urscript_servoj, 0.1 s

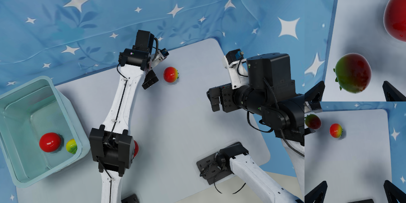R joints -9 57 70 -74 0 0, 217 -264 244, 48 -7 -87, -15 -99 0, 94. L joints -36 142 133 -64 -4 45, 451 -88 73, 28 -12 -95, -95 -18 -26, 94. Camera 149 4 754, 24 -11 -96, -42 -91 0
servoj([-0.1503, 0.9914, 1.2247, -1.2934, 0.0026, -0.0066]) # right
rq_move(1) # right
servoj([-0.6327, 2.4776, 2.3259, -1.1162, -0.0718, 0.7795]) # left
rq_move(2) # left

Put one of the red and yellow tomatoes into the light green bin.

servoj([-0.6246, 2.5442, 2.3111, -1.0304, -0.0636, 0.7896]) # left
rq_move(0) # left
